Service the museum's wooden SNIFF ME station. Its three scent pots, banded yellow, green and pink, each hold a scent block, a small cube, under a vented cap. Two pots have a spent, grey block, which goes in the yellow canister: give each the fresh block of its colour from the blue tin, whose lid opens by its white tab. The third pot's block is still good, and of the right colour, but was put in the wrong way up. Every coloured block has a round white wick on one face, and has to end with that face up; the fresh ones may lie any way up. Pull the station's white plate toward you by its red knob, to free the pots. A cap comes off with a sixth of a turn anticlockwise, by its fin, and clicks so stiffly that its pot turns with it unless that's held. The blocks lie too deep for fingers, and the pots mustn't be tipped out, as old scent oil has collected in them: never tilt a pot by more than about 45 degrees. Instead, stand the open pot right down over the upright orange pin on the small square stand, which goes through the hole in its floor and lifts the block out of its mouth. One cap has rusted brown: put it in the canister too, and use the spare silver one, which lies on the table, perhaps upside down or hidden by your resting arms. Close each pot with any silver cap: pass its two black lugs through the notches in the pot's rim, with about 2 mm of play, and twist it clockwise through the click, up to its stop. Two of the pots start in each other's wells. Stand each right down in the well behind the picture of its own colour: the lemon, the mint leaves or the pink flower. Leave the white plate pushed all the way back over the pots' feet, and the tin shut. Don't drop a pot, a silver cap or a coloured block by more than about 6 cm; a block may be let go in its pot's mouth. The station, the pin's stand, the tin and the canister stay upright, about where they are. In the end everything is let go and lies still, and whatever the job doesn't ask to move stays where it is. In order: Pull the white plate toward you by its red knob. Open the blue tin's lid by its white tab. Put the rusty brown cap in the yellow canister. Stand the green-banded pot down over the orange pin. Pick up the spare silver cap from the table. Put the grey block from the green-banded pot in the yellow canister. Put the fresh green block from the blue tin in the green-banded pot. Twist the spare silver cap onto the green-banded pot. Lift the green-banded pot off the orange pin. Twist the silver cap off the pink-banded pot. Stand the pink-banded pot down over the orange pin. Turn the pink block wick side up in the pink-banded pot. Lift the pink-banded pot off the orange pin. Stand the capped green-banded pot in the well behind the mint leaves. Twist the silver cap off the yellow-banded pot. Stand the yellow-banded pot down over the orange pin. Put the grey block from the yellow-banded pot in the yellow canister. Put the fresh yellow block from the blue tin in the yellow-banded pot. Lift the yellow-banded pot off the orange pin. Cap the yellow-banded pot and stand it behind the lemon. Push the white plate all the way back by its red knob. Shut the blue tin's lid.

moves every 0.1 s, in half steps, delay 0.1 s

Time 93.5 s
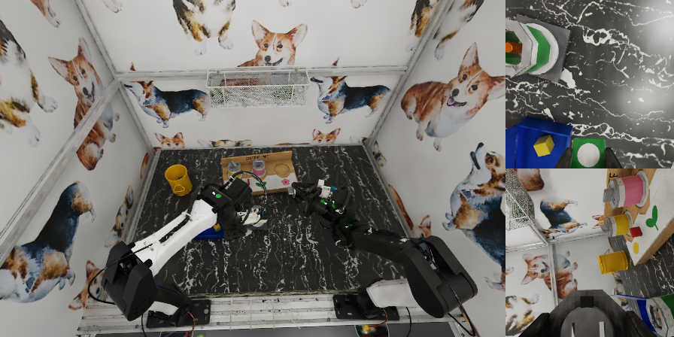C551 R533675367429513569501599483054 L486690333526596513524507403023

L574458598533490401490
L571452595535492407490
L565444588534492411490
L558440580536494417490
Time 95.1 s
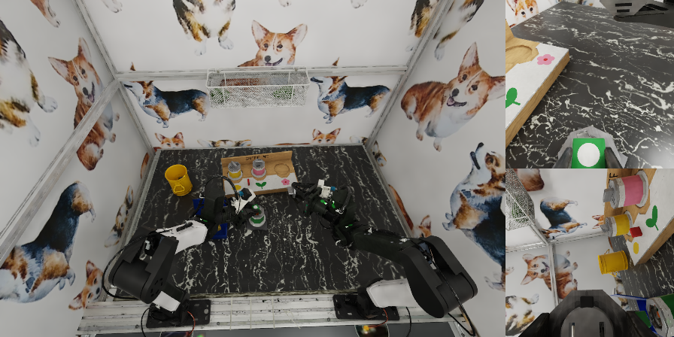C551 R533675367429513569501599483054 L500694357582539541546498411023

L498494501507502496490
L497496499505502496490
L497496499505502496490
L497496499505502496490
L497496499505502496490
L497496499507502496490
L499498498505502496490
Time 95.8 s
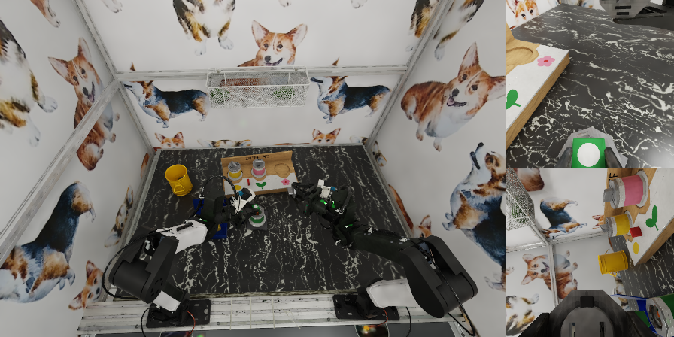C551 R533675367429513569501599483054 L500694358582538542546498411023

hold
hold
hold
hold
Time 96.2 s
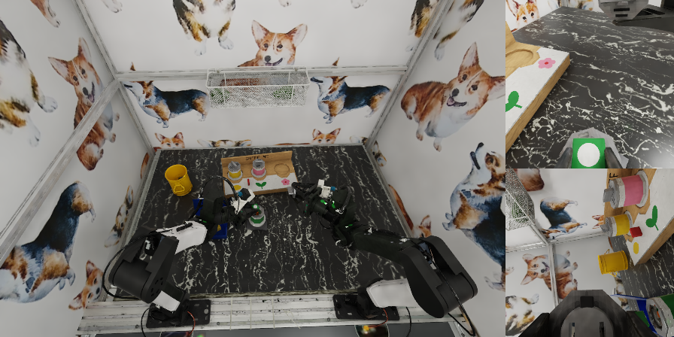C551 R533675367429513569501599483054 L500693357583537542545499411023

hold
hold
hold
hold
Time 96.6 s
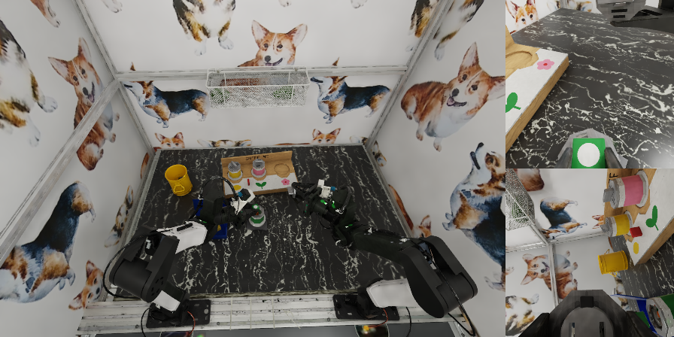C551 R533675367429513569501599483054 L500693357583536542545499411023

hold
L501502504
L504504505502500499490
L506506506
L509504508
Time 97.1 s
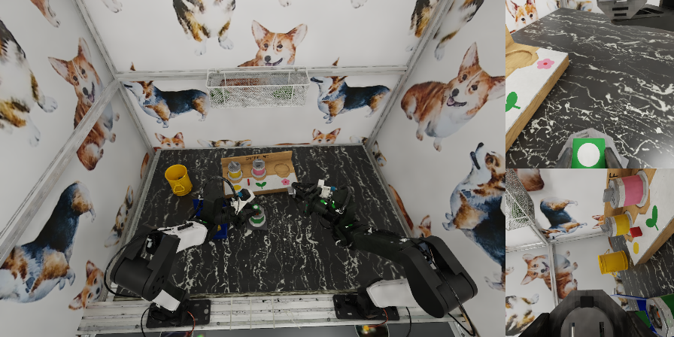C551 R533675367429513569501599483054 L500694358583536542545499411023

L510506505
L510506505
L508508504
L507510502
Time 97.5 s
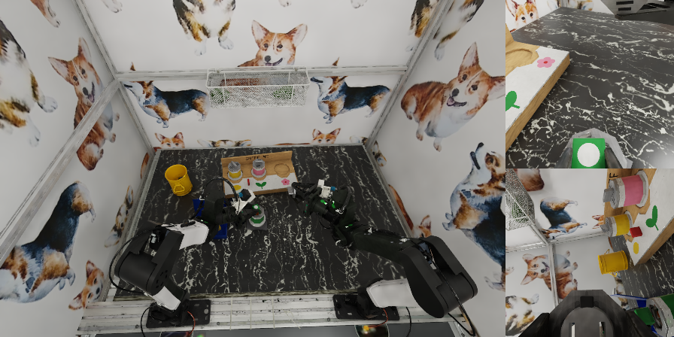C551 R533675367429513569501599483054 L500696359583536542545499411023

L504514501
L504518499501500502490
L504512499
L503512497
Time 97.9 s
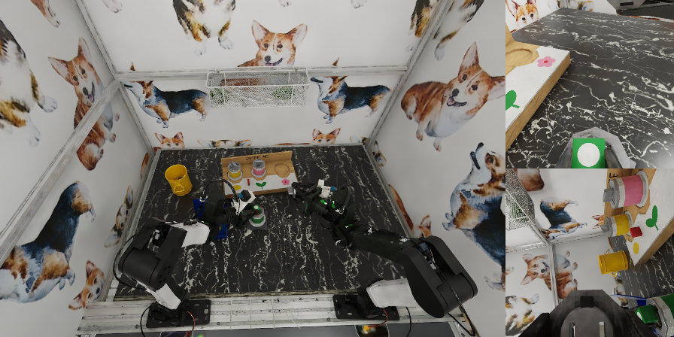C551 R533675367429513569501599483054 L501697359584535542545500411023

L503512495
L503512495
L503512495
L503512495
L503512495
L503512495
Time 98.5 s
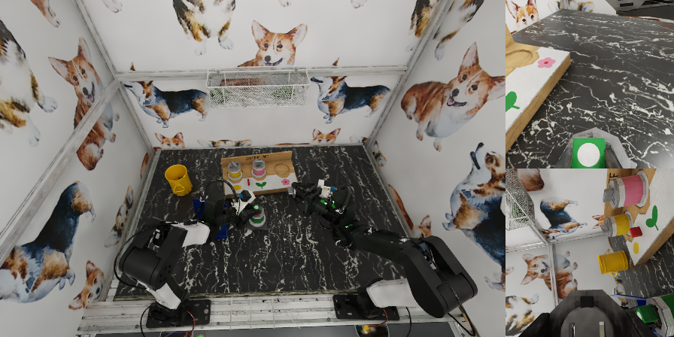C551 R533675367429513569501599483054 L501697359584534542545501411023

L501512497
L498506501
L498504501
L498504501
